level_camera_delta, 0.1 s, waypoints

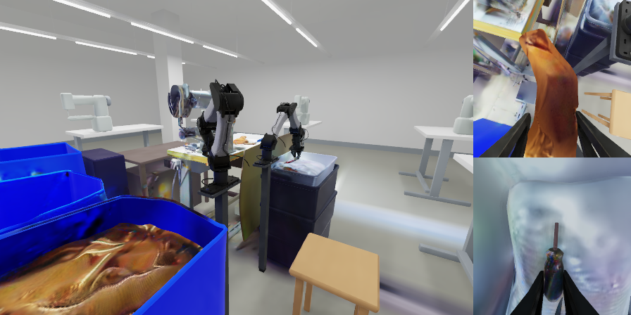R 483 434 1631, 16 96 23, 82 0 -57, 27. L -106 292 1106, 23 80 55, 95 -7 -29, 66. Camera 369, 0 26 97, 100 0 0

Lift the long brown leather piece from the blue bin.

R500499499500500500473 L521490536509503502461
